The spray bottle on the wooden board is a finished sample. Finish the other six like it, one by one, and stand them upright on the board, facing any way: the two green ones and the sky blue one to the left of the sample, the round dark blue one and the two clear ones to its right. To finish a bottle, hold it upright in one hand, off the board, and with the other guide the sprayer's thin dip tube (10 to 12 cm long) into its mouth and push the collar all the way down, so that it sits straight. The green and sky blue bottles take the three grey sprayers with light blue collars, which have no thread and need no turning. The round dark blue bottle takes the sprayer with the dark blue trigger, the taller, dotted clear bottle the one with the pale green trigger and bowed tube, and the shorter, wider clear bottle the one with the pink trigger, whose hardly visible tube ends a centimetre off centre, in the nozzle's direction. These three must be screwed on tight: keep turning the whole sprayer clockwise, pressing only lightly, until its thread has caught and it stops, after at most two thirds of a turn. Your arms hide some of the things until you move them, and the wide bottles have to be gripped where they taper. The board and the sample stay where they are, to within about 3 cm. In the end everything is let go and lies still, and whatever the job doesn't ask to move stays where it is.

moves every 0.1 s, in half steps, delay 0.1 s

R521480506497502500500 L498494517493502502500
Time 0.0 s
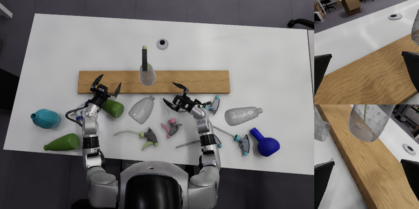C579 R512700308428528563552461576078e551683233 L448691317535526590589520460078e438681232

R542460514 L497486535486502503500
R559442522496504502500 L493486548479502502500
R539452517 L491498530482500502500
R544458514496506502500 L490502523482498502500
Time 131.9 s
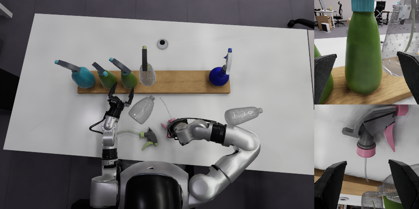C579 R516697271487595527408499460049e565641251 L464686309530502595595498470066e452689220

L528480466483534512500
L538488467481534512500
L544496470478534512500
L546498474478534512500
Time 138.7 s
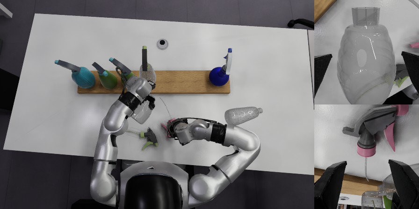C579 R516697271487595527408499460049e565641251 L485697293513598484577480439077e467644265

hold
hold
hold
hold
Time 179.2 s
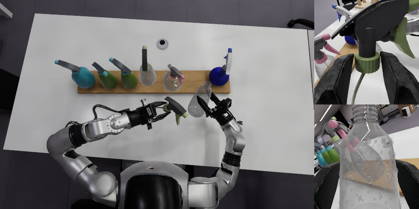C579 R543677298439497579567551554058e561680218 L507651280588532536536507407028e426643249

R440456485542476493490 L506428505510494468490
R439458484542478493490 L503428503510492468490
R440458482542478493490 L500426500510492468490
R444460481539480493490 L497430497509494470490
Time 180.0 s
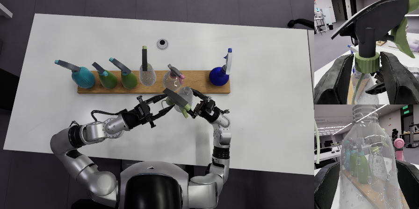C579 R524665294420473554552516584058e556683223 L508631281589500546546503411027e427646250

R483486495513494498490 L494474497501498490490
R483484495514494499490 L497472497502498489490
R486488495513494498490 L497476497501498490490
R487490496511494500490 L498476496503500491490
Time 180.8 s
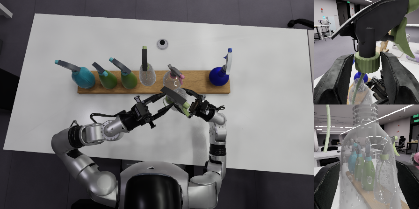C579 R518662292416469545546505589058e555683226 L507625281587491549550501413027e427646250

R499494499 L498490496
R500496500 L499494499
L499496499
L499496499
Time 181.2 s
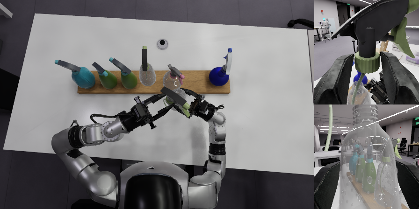C579 R517661292415468543545503589058e554683226 L507624280587490549549501413027e427647250

hold
hold
hold
hold
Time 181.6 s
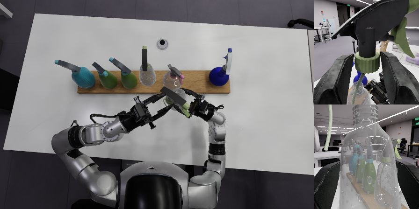C579 R517661292416468543545503589058e554683226 L507623280587489549549500413027e427646250

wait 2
L503472514
R501502499497498500490 L507446525
R500504497 L508438532
R500504497 L523450537497500500490
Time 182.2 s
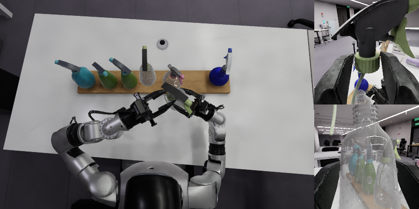C579 R517661292416468544545503589058e554683226 L508617282587488548549502413027e429643253

R500502497497498503490 L538456538
L547476538e560488542
L541494538e554500533
L527514530500494503490
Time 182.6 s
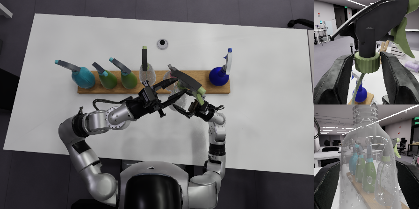C579 R517662292416468544545504589058e554683226 L515610287588488546546499411027e436638258

L511518521504492501490
L507532507504496501490
L507538498
R499502499499504499490 L512552484504494501490
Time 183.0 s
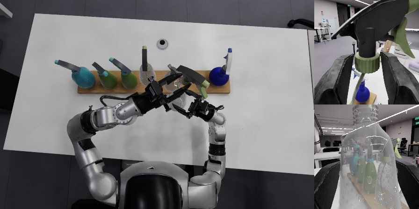C579 R517661292416468543544504589058e554683226 L517614291586489549549499413027e440642261

R497504497499508499490 L516562477504490501490
R495500493500508500490 L515572473504486501490
R493500493501508499490 L506568479506484500490
R494498495501506499490 L504546484506488500490
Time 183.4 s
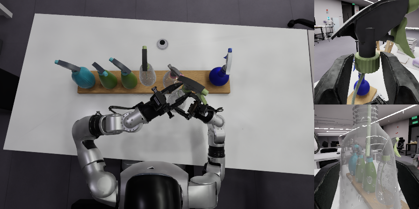C579 R517662291418468547547506588058e554684224 L519627288583490555555498416027e440650260

R494498495 L498534487507490501490
R496498496 L494530492507490501490
R496500496501504499490 L493534493504490501490e501536487
R497502497 L494526495506492500490e502532489
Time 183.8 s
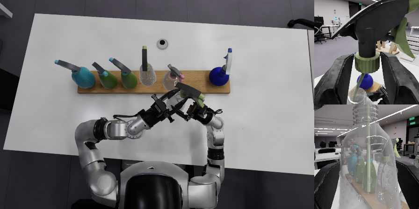C579 R517662290419467548549506587058e553684222 L518635287579489560561499420027e440656258

R497502497 L497516494506494500490
R497500497 L496508496506494500490
R497500497 L497508494
R497500497 L496510496
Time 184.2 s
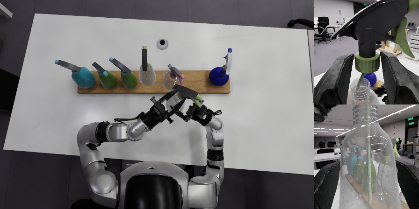C579 R516662289419467549550506586058e553685221 L517638287576489564564499423027e440661256

R497500497 L494512495504498501490
R497500497 L494512495
L497506494
L498500496
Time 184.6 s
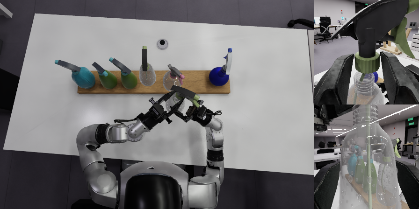C579 R516661289419467549550505586058e553685221 L515641288575489565565499424027e439662254

L501498493
L500498494
L501498493
L503498494
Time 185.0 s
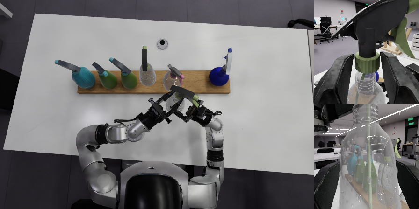C579 R516661289419467549550505586058e553685221 L515641288575489565565500424027e439662254

L501498496
hold
hold
hold
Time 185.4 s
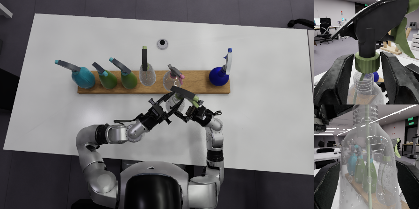C579 R516662289419468549550505586058e553685220 L515641287575488565565501424027e439663254

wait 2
R499500499500512500490 L499502499500484500490
R497500497500524503490 L494506497499470501490
R494498495503530503490 L494510495500460503490
R493494496504530501490 L490512496499458504490
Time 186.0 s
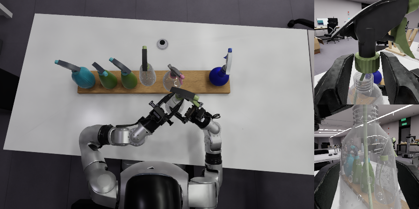C579 R516662288424467556557507582058e551686217 L515641287568488572573500431027e442664255

R494494497503522500490 L490514499500468503490
R494496497503514500490 L489516500502478504490
R496498499501506499490 L490514502502488504490
L497514500
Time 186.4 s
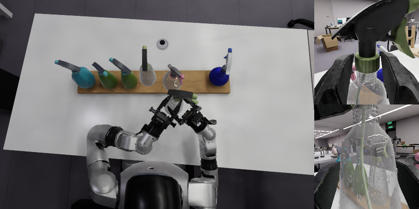C579 R515661288432466565567507574058e548687213 L513643286555489583584502445027e447665256

L500516500
L500518500
L500514500
L500510500
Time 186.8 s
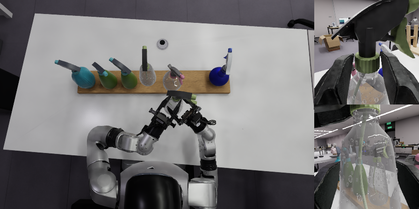C579 R515661288432466565568506573058e548687213 L513645286554489584584502446027e447667256

hold
hold
hold
hold
hold
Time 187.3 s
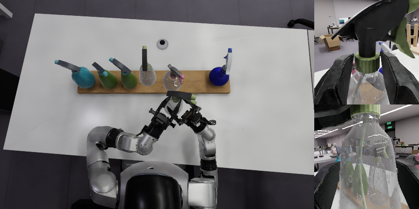C579 R515661288432466565568506573058e548687213 L513646286554489584584502446027e447667255

hold
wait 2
R500500497500498500490 L500512500499502499506
R498500496500496500490 L499526499500506497500
R491498486501482501490 L494522489501520499500
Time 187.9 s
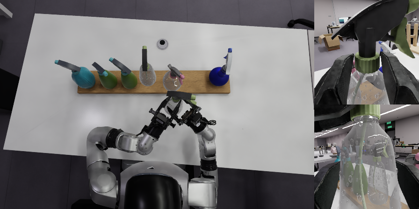C579 R515662288432467565568506573058e548687213 L513647286554489583584501446028e445667254

R484490479503470503490 L491512481501534501500
R481480471504462504490 L488502472500544503500
R480476468506460505490 L488496469497546500500
R479478467506460505490 L488496469496548502500
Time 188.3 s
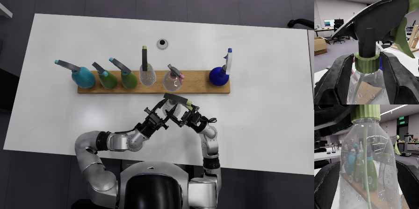C579 R512663285422469554555506583058e551686215 L510648284568487572572502431028e435666249

R479478467503460506490 L488494469497548500500
R479480464503460506490 L486494468496548499500
R479482464502458504490 L487494467496546499500
R477482463502458504490 L486492465496546499500
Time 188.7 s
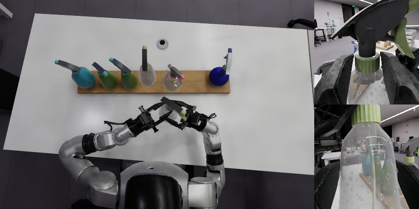C579 R509661280412468536536506593058e554684219 L507647279585487550551502414028e426660243

R477484463502458504490 L486494465496548502500
R479484461502458504490 L485494467496548502500
R479484461502458504490 L483494465494548500500
R479482461502460504490 L483492465494548500500
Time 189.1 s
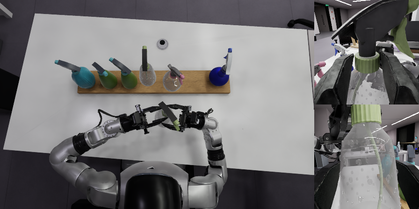C579 R505659274407467515513506599058e556683223 L505645274596488526526502403028e422656240

R479482461500460503490 L483490465496548499500
R482480461500460503490 L482490464497546500500
R482482461500460503490 L480490465496546502500
R482482464500462503490 L480490465496546502500
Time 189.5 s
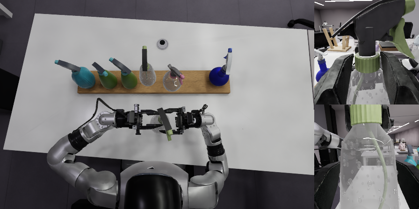C579 R501657268406467493490506599058e557681228 L502644269599487498498502400028e421653240

R485484469500466503490 L482490470494542500500
R492486476499474504490 L485492478496530499500
R495488482499480504490 L489490482496522499490
R497488486499484504490 L491486486496518499490
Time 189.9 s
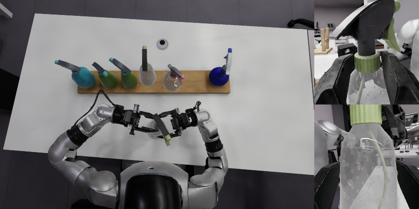C579 R498656264408468477474507596058e556680232 L500643265597488478478501403028e422652242

R500488492502490504490 L495480490497512497490
R504492496500494503490e509492505 L498478493497506497490
R506492500500498503490e511490502 L500474497497500497490
R504494501 L500468500
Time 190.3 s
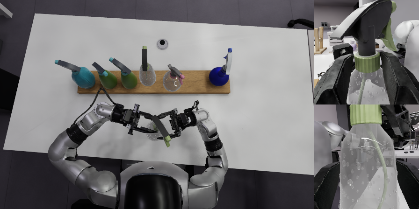C579 R498655263409467474470507595058e556680233 L499642264596489473473499404028e423652243

R503496503500500503490 L499468501501498496490
R503498503 L497472500501498493490
R503500503 L497474500503498491490
R503500503 L497474500503500491490
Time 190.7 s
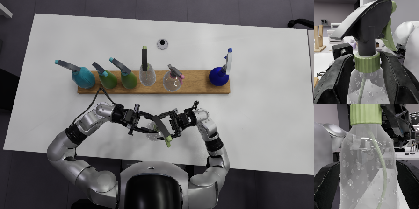C579 R498654262410465473470506595058e557679233 L500641264596491474474498404028e423650243

R504500504 L496474502503500491490
R503500503 L496474502503500491490
R503502503 L496476502503500491490
R503504503 L497480500501500493490
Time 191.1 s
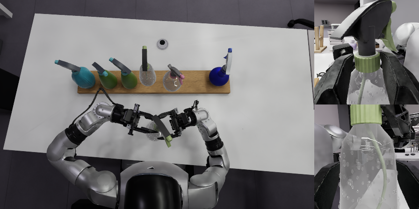C579 R498654262410465473469505595058e557679233 L500640264596490474474497404028e423650243

R503506503 L497484500503500494490
R503508503 L497486500
R501510501 L499490501
R501510501 L500492500
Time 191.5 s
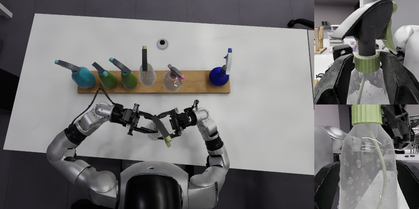C579 R498653263411464473469504595058e557679233 L499639264596489474474497404028e422650243

R501512501 L500494500
R501512501 L500494500
R501514501 L500496500
R501514501496502496490
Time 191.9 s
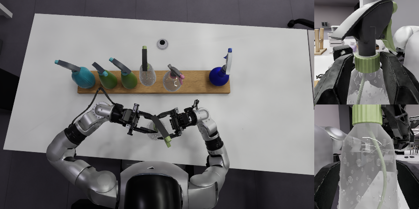C579 R498652263411463473470503595058e557679234 L499639264596489474474498404028e422650243

R501514501496502496490
R501514501496500496490
R500516500494500495490
R500516500494500495490
R500516500495500493490
R500516500494500495490
R500518500494500495490 L501508501
R500518500494500495490 L500518500
R500518500495500493490 L500516500500500500523
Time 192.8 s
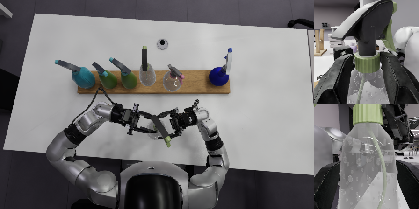C579 R499652263411463473470502595057e557679233 L499638264596488474474499404028e422650243

R500516500495500493490 L501516499500500503523
R500508500 L506530500495500512515
R499506501 L506530503495500512500
R499504501 L506530503495500512500
